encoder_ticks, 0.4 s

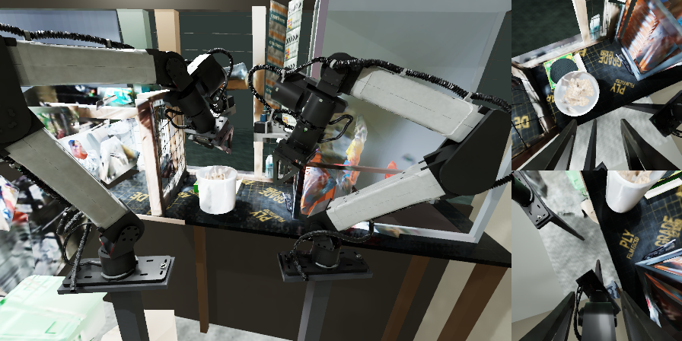R joints 55 42 61 -87 0 0, 70 -129 200, 21 30 -93, 82 -57 0, 60. L joints -50 63 65 -54 -9 -11, 204 22 228, 50 -37 -78, -60 -80 0, 59. Camera -415 -2 407, 92 -12 -37, -11 -99 5
2678,2521,2737,1053,2047,2052,60,1475,2765,2788,1433,1950,1928,59

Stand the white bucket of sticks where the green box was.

done
